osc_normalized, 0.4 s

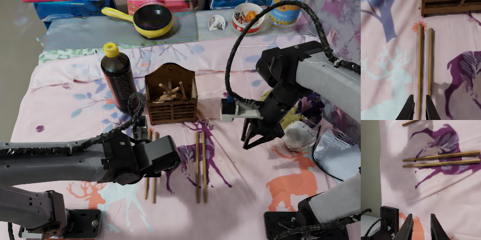R 181 -159 136, -35 41 -84, 92 0 -39, 25. L 155 100 69, 43 -1 -90, 3 -100 2, 17. Camera -89 -3 733, 48 1 -87, 1 -100 -1

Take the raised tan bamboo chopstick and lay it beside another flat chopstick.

[0.000, 0.000, 0.000, 0.000, 0.000, 0.000, 0.45, 0.016, 0.157, 0.158, 0.003, 0.002, 0.002, 0.65]
